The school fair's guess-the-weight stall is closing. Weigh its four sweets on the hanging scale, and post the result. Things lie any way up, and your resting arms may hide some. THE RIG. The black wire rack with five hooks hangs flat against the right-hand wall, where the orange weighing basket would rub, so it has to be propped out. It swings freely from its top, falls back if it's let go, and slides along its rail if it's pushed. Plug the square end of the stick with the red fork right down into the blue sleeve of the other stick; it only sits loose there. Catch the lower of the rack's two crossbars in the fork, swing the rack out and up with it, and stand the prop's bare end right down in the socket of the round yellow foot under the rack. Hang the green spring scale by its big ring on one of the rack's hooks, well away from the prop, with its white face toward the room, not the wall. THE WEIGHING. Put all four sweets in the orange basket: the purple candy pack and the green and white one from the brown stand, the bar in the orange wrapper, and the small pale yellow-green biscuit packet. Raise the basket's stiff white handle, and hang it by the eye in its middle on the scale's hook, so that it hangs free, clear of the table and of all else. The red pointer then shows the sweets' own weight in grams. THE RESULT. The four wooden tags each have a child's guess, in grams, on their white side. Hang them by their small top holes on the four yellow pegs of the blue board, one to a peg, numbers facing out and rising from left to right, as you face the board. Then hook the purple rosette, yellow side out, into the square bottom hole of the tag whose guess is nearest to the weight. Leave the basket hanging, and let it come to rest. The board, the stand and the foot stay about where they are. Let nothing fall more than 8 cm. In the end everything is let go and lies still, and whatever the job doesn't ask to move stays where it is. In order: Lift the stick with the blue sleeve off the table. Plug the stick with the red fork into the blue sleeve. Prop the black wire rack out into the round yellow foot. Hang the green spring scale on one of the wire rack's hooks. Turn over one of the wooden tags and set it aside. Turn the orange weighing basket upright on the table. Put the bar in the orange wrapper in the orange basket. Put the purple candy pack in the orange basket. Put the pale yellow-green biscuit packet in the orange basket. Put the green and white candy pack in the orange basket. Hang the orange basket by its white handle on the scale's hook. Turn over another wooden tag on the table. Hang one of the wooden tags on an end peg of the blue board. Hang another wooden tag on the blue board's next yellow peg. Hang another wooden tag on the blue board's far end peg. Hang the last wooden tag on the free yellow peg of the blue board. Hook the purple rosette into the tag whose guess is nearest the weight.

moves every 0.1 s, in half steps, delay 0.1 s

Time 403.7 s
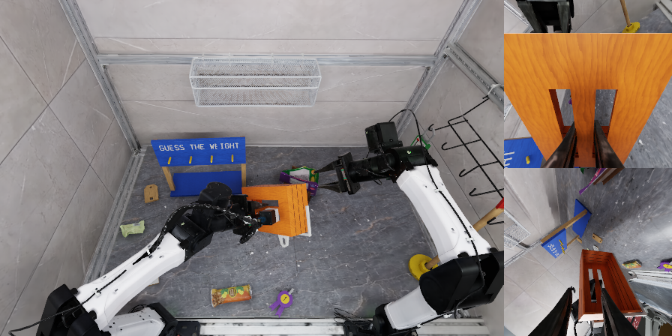C550 R546645364423559524529566431036 L514659346581539544511564424020

R445432465502468517500 L497408489538508456490
R447428459501468519500 L492406483540508457490
R448428455503468519500 L489406480540508457490
R451432452501468519500 L486408476540508457490
R453434450501466519500 L485410471542508459490
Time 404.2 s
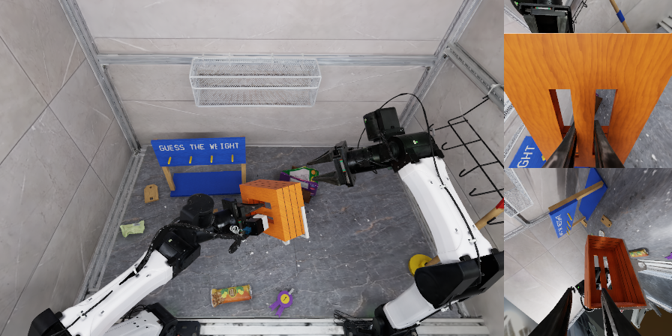C550 R538629358415550516533574441036 L511651342587518545519572434020

R454434447503466519500 L483414469541508461490
R458440448502468517500 L482418468541508463490
R466460458498474514500 L485426477535506468490
R462474465497478512500 L487432480532506471490
R460490473495482511500 L487438480530504473490
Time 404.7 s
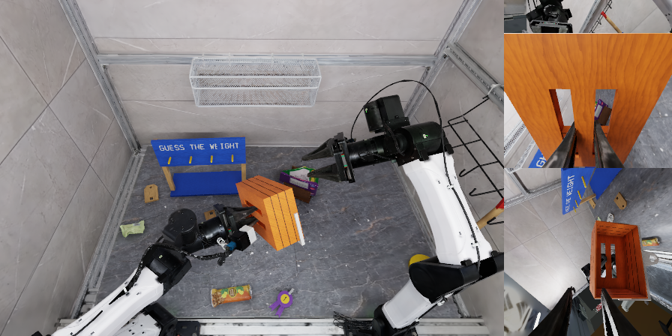C550 R532617350410542506534580451036 L508645336590500543527578444020

R455492476496482509500 L485444479528504474490
R459490483497486510500 L486446482527502476490
R470488490497488510500 L489450489522502479490
R472492495498492508500 L493454496519500482490
R474496497498494508500 L494460498514500485490
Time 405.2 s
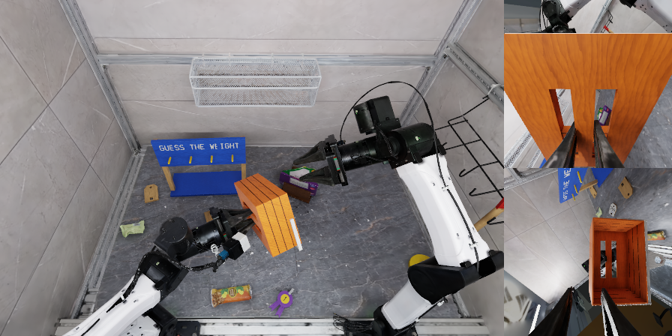C550 R527616347409540501535580452036 L506642333591491540531581449020

R469500498498494508500 L496464501514500487490
R471502499498494506500 L496466501512498487490
R474496497500496506500 L495468503512498487490
R478494496503496505500 L495470503511498489490
R483496495 L498474501511498490490
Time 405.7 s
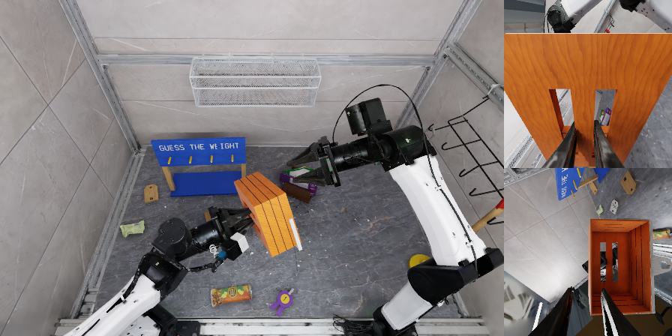C550 R523618347408539498535580451036 L506640333591487540532581451020

R488494497 L498478501508500492490
R492494498 L498482499507500496490
R492494498 L498490499
R492494498 L500496500
R494494498
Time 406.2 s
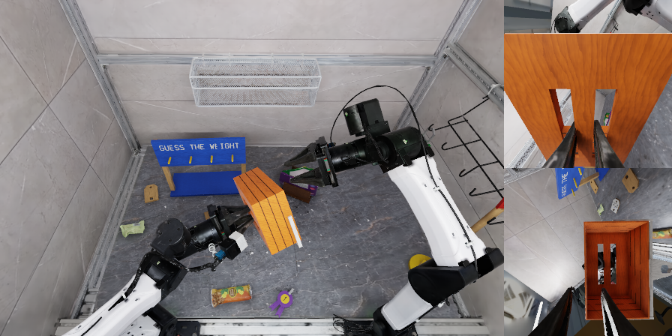C550 R522617347408539498535580451036 L506637333590483539535581454020

R494496498
R496496499
R498496499
hold
hold
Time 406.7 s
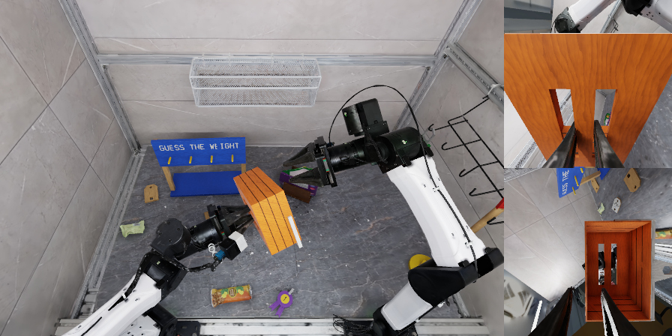C550 R522617346408538498535581452036 L506637333591483539535582454020

hold
R488502499
R474506495501500502500
R460512496
R455518496501504502500
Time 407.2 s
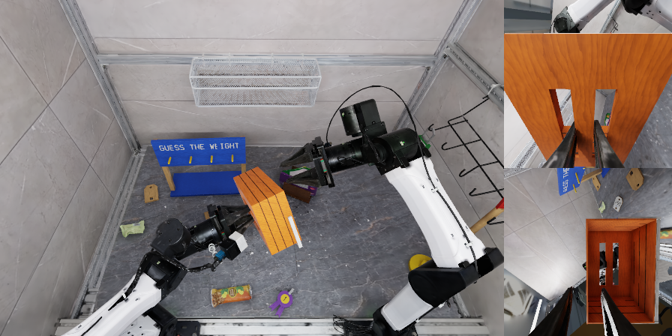C550 R518618345407537496535581453036 L506637333591483539535582455020

R455516505503506503500
R461514508504508501500
R472506511504508501500
R478506513504506501500
R480508511502506501500
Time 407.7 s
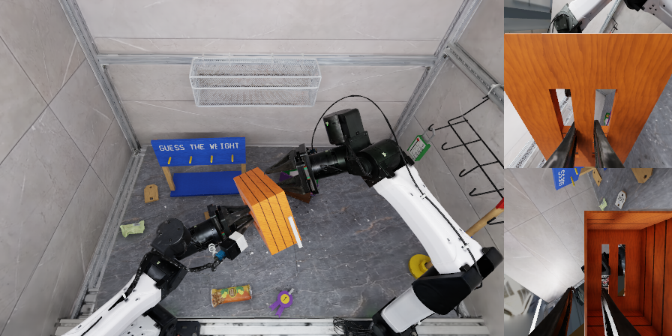C550 R511620344407536497534582453036 L506638333591484539535582454020

R481512509
R485510509 L500496500
R487512509 L500496500
R487512509 L500496500
R483516508 L501496498
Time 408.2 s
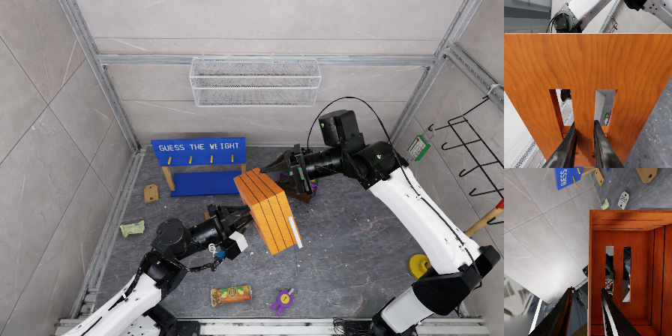C550 R508620344407536498533582453036 L506638333591484539534582454020

R481518508 L501496498
R487516509 L498496499
R491514510 L500496500
R495514511 L501496498
R497514512
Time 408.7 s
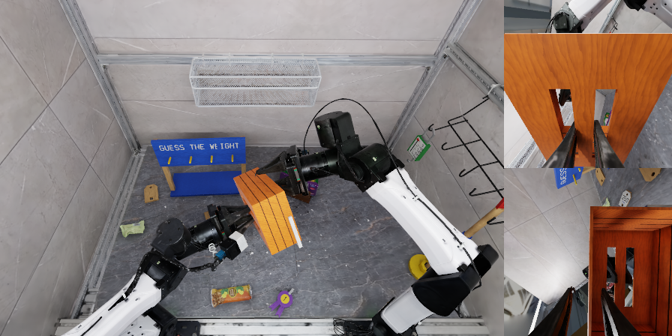C550 R506621344407536498532582453036 L506638333591484539535582454020

R497514512
R497514510
R497514510
R498512508
R497508505
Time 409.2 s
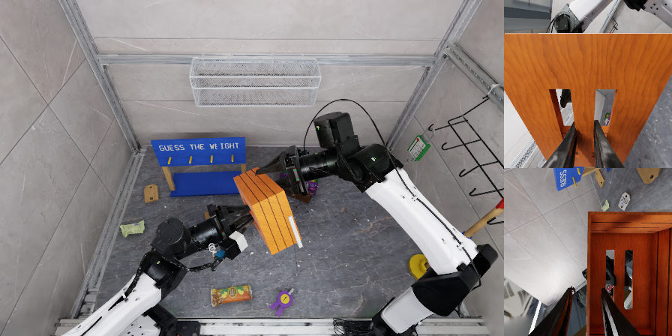C550 R506622344407536499533582453036 L506638333591484539535582454020

R497506503
R497506503
R498504501
hold
hold
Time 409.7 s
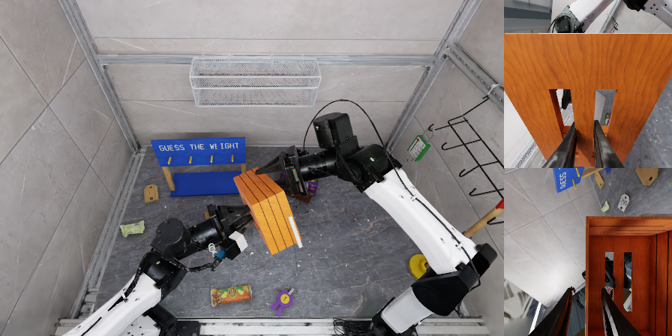C550 R506623345407537499533582453036 L506637333591484539535582454020

hold
hold
hold
R501498498500500500464
R501498498500500500464
R501498498500500500485
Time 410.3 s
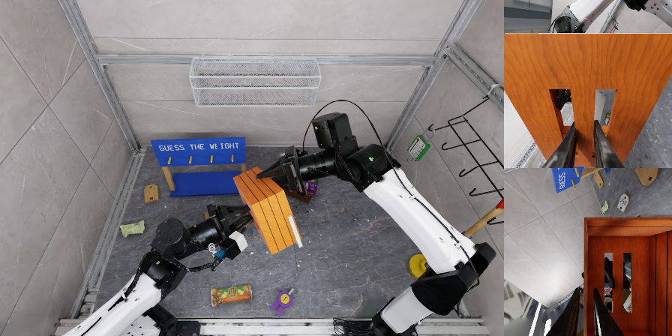C550 R506623345407537499533582453003 L506638333590484539535582454020

hold
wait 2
L499500502501500498514
L499500502501500498510
L500500500501500498509
L502506501
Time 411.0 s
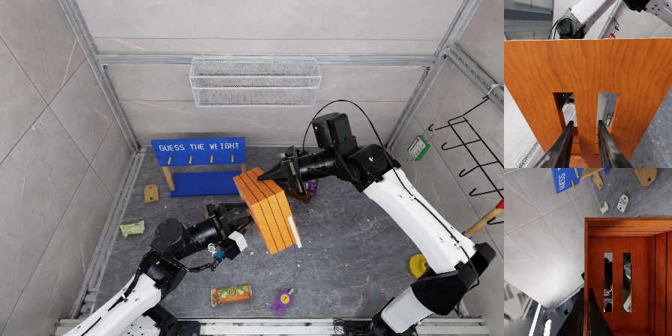C550 R506623345407537500533582452003 L505636333590481539536582456030

L501512502
L501512502
L490514497
L480516491
L467518483
L458522479
L449526474495502503500
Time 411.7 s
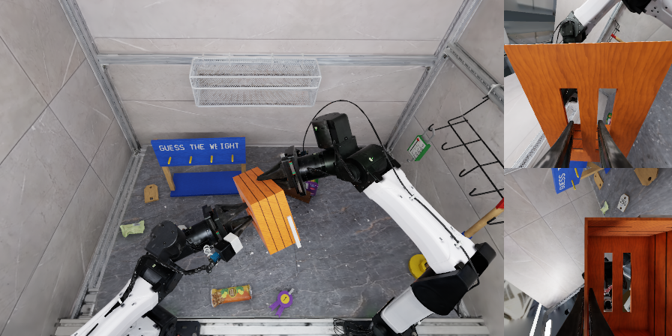C550 R506623345407537500532582452003 L501636331590480540537582457030

L441532472493502504500
R502510501511496499498 L465542476488506507500
R503520503522494495498 L492548483485510509500
R505538505534490490498 L510550494481512509500
R507556506541488486498 L510548501481510509500
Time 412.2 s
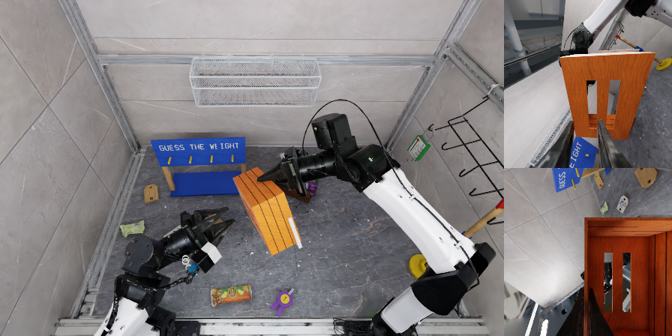C550 R506625345408538499535584458003 L492634327588477541540584463030

R509564506548484484498 L510544503483508508500
R512564503552482483498 L508542502484506506500
R512558501555480481498 L505536503486504505500
R515558498555480481498 L504524501491502504500
R518554496555478481498 L502508501
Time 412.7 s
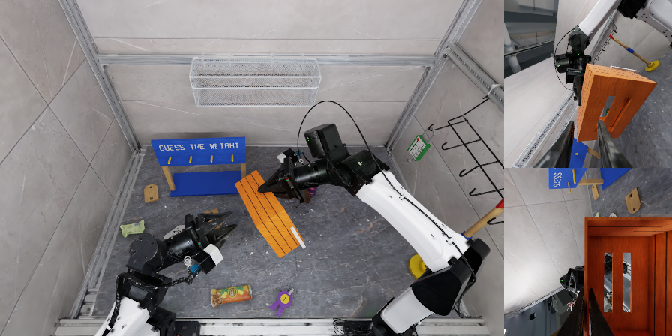C550 R507638346413548500548587486003 L493639327590482539536582455030

R520556495555476481498
R520550493555474481498
R521548489555472481498 L500496500
R524546488555470481498 L500496500
R524548488553470481498 L498496499
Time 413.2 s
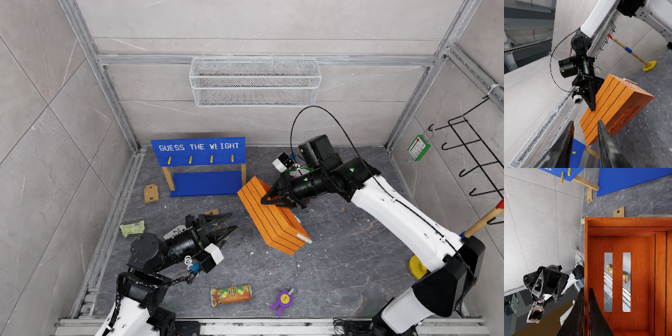C550 R510650345419558501558580517003 L494640327590483540535581454030

R526548488551468480498 L498496499
R526548486549468480498 L500496500
R528548487549466480498 L500496500
R529550485547466479498 L500496500
R531548483547464479498 L498496499
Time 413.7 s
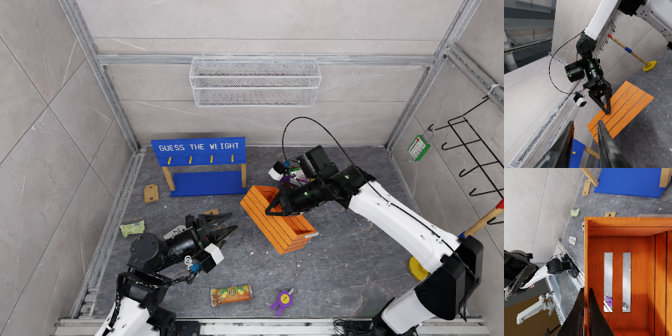C550 R513661344426567501560565548003 L494640327590483540535581454030

R531548483545462479498 L500496500
R533548484545460479498 L500496500
R534548482543460478498 L500496500
R534548480541458478498 L498496499
R535546478539458477498 L500496500
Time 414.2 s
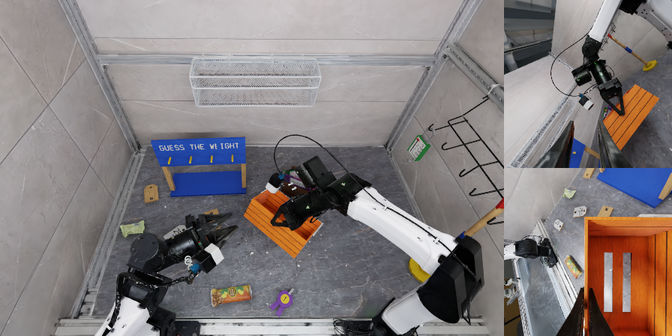C550 R518672341435576500551544574003 L494640327590483540535582454030

R536546481539458477498 L500496500
R539548479537456477498 L500496500
R541548478535456478498 L498496499
R541546478533454478498
R542546476531454477498
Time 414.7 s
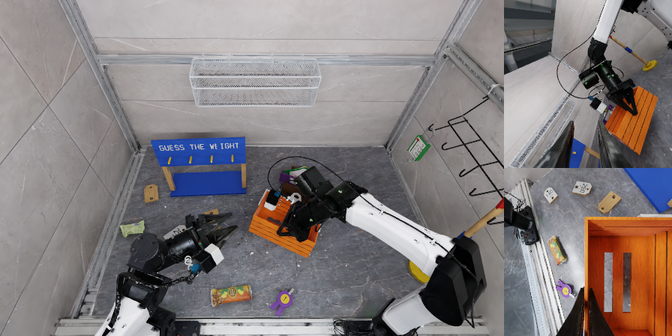C550 R524681338444583499533523592003 L494640327590483540535582454030

R542544476531452477498
R542544474528454479498
R542544474526456480498
R534548480519466484498
R526550486514476487498
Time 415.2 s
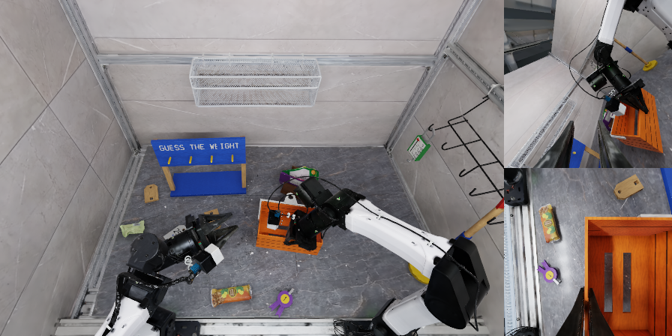C550 R530690334454589497509507599003 L494640327590483540535582454030

R517548490511484490498
R511534497510492494498
R509528498507496496498 L495498497
R506526502505498497498 L489500495
R508528500 L487502494
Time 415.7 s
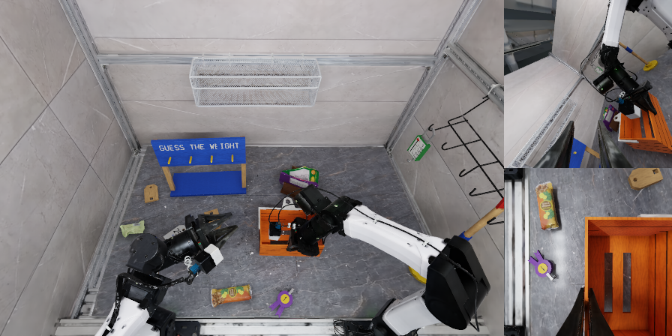C550 R531695334456590498502504600003 L493639327590482540536582456030

R509530498 L489508493
R509532498 L492514492496504501500
R509534498 L492516492494504500500
R509534498 L491520494491504502500
R509530496 L497524497489506501500
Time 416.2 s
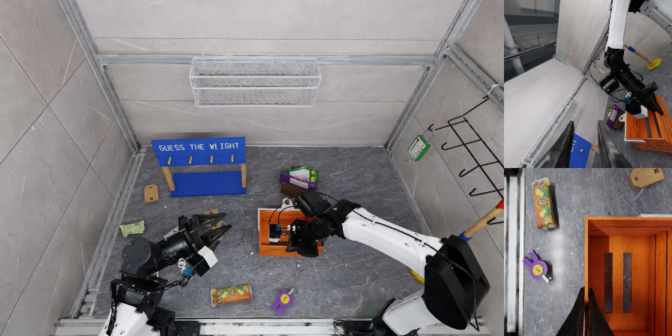C550 R531698334455589499501502600003 L490637326589480540537584460030

R509524496 L501526498489506501500
R509520496 L504526501489504501500
R509518496 L504526501489504501500
R512518495500502494498 L503528503489502501500
R512520495498502493498 L503526503489502501500
